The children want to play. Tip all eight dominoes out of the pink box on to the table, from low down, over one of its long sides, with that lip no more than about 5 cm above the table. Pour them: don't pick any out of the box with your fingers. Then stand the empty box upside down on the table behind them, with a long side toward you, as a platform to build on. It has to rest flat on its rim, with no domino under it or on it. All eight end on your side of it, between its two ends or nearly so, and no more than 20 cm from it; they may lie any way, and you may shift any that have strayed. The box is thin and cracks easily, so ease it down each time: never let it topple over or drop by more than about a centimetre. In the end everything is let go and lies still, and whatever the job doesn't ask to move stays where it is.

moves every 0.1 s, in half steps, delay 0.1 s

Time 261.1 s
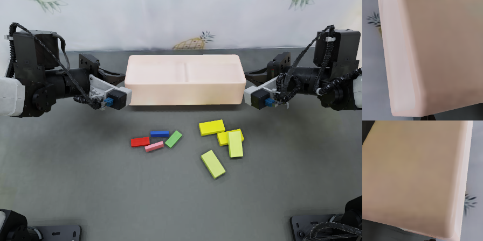C564 R539624342425549546475416548000 L465624339569550553481582446000

R437502454527470510500 L569498489538528497500
R437506450527470510500 L567502485538530497500
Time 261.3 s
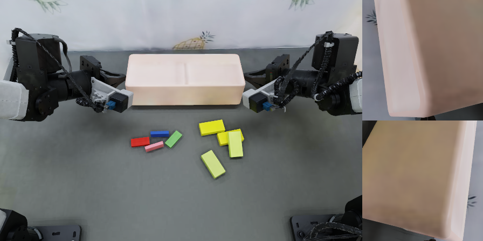C564 R539625342426547548474414544000 L465625339567549555480584450000

R439502450519470511500 L569498485532530494500
R439498450513468513500 L569492483526530494500
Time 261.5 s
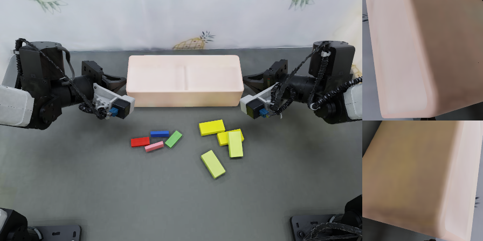C564 R539627342427546551473412540000 L465628339566548558478586454000

R440502446505468512500 L568498477519530493500
R440508442501468514500 L568502473515532493500
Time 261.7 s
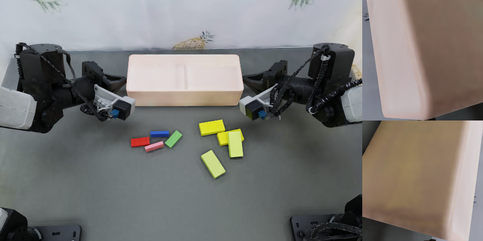C564 R539627343428544553472411536000 L465628340565546560478588457000

R440512438497468514500 L568508471511532491500
R440516434495468512500 L568512467509532493500
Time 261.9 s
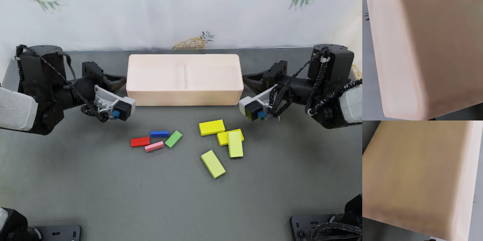C564 R539628343428543554472410534000 L465628340565545561477588459000

R441516432491468511500 L569514465507532492500
R443514430491468511500 L567512464505532492500
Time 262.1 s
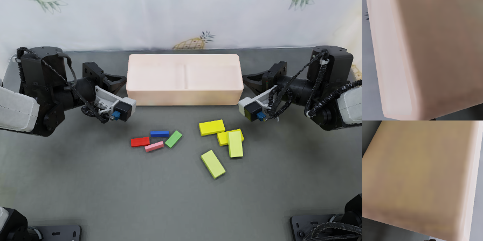C564 R538628343428542555473410533000 L465628341565544562477589460000

R443514430489468511500 L567510464503532492500
R443514430489468511500 L567510462501532492500
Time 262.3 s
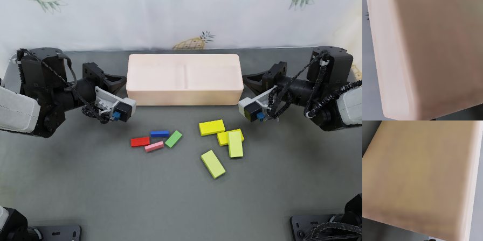C564 R538628343428541555473409532000 L465628341565543562478589461000

R443514430487468511500 L567510462501532492500
R441514430487468511500 L567510462501532492500
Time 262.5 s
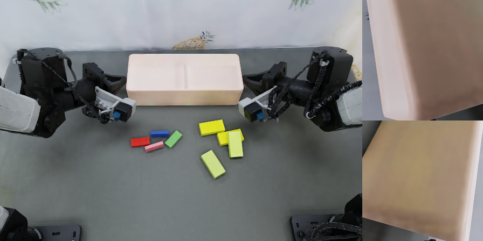C564 R538628343428541555473409532000 L465628341565543562478589461000

R443514430487468511500 L567510462501532492500
R443514430487468511500 L567510462501532492500
R443514430487468511500 L567510462501532492500
R456520441487476507500 L550518471500524498500
R471528452486486503500 L533526480498514502500
R487532463486494499500 L521528485498508504500
R500536476486502495500 L509530491496504506500
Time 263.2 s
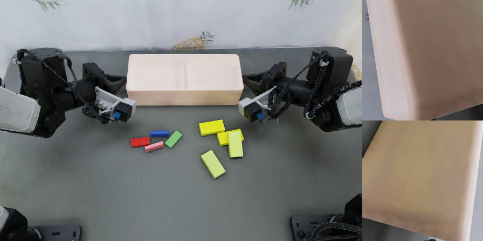C564 R539628343428542555472409532000 L465628341565543562477589461000

R514526477486504497500 L497520490494504504500
R528514478484506497500 L485508489492502501500
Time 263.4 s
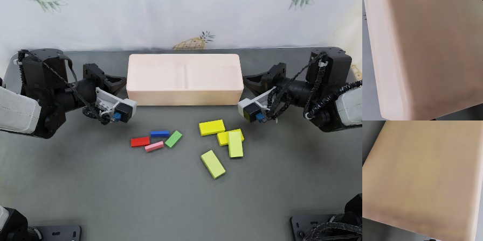C564 R539629343428543555472410533000 L465629340565544562477589460000

R546494473472510500500 L465488486482496499500
R558470470464514502500 L449464482474490496500
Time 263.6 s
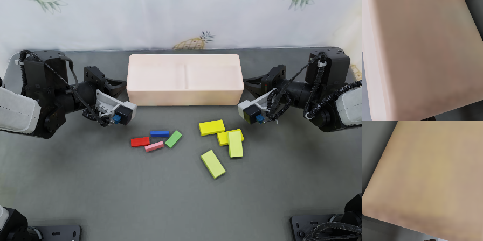C564 R540631342430546554471412538000 L465631338565547559476587457000

R558448466458516505500 L443448480466486494500
R549446459451514509500 L449452476459484491500
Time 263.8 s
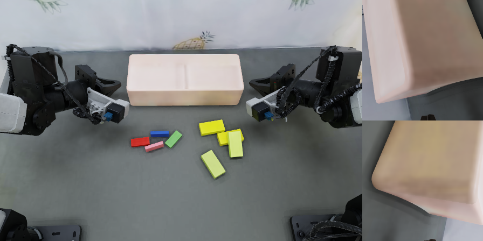C564 R546628341433550554473415545000 L460627336564550559479585451000

R540458445443514510540 L458456473453484491540
R537466434437516512540 L460460465447482488540
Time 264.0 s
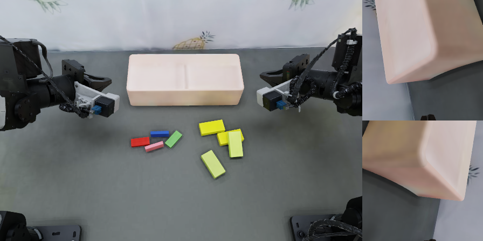C564 R550622341435554554475418552008 L457621335562553557482581444008

R529464428435516514540 L465458459445482488540
R527458426435518514540 L469454458445480486540
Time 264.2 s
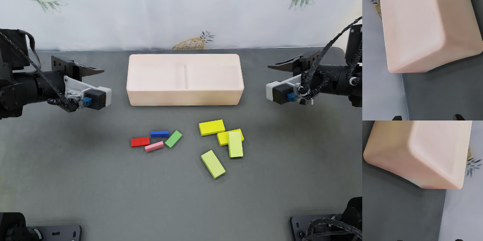C564 R553618339437559550478425562043 L454618332561558554486574435043

R523454423437520516540 L473452454445480486540
R519452421437520516527 L475450452445480486527
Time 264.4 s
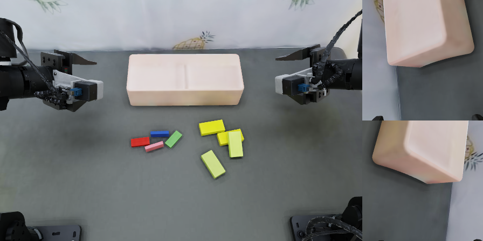C564 R556614336438564545482433572075 L451614329560563549491566426075

R516450419437522516512 L479446450445480486511
R512446419437522516500 L481444449445478486500
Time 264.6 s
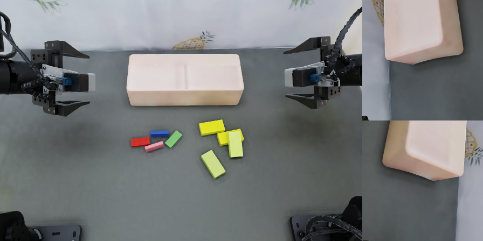C564 R558610333439568540487442580091 L449609326560567544497557418092

R510444414437522514500 L486442445445478486500
R510442412437524514500 L486440443445478486500
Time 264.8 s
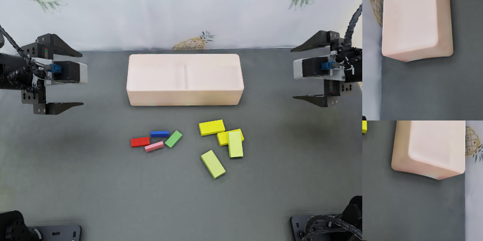C564 R560606330439571534492451587093 L448605323559571539502547412093

R508442410437524514500 L490438443445478486500
R508442410437526512500 L492436441445478486500
